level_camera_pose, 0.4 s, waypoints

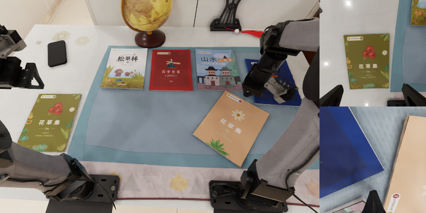R 309 527 366, 0 100 0, -56 0 -83, 0. L -387 369 298, 3 97 24, 100 -1 -5, 92. Camera 545, -2 86 51, 100 2 0
R577632342500600500444500417000 L403592324503597524600499495092

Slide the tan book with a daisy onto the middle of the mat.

R577633341500600500444500417000
